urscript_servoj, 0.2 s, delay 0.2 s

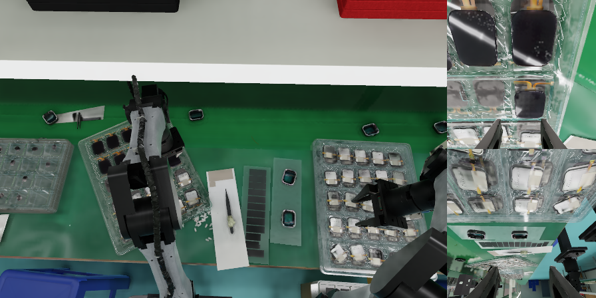R joints -36 99 77 -87 -24 49, 230 -241 128, -1 50 -87, -100 0 1, 53. L joints 12 123 96 -64 0 -17, 398 241 45, -1 0 -100, 48 -88 0, 40. Camera 41 58 836, 44 3 -90, 3 -100 -2
servoj([-0.6369, 1.7319, 1.3458, -1.5239, -0.4107, 0.8636]) # right
rq_move(110) # right
servoj([0.2147, 2.1430, 1.6800, -1.1172, 0.0008, -0.2883]) # left
rq_move(145) # left

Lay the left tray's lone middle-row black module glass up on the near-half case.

rq_move(108) # right
servoj([0.2081, 2.1736, 1.6669, -1.0725, 0.0034, -0.2941]) # left
rq_move(147) # left
